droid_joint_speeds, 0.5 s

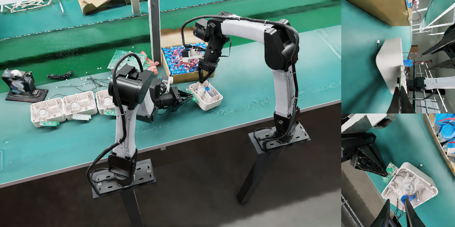R joints 28 114 95 -75 -25 -24, 286 -75 109, -26 36 -90, 72 -55 -42, 23. L joints -34 114 30 64 46 -68, 254 -12 57, 13 -96 -24, -9 -25 96, 2. Camera -443 269 1004, 55 -16 -82, -27 -96 0

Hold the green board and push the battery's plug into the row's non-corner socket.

[-0.01, 0.02, 0.01, -0.01, -0.01, 0.00, 0.76, 0.00, 0.00, 0.00, 0.00, 0.00, 0.00, 1.00]
